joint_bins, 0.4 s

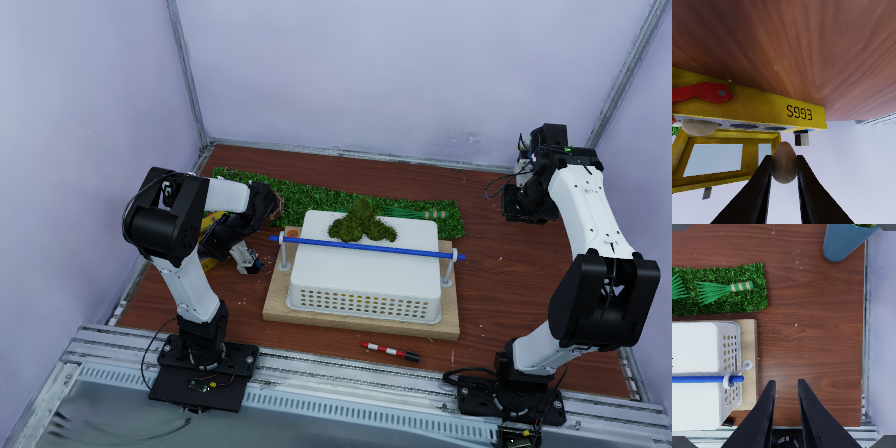R joints 2 74 76 -66 0 2, 292 -294 225, 43 0 -90, 0 -100 0, 26. L joints -10 86 44 -51 -45 89, 231 384 76, 10 70 -71, -99 16 2, 27. Camera -440 -13 882, 70 9 -71, 15 -99 1

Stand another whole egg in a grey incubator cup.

128 128 128 128 128 128 72 131 129 127 133 128 132 56
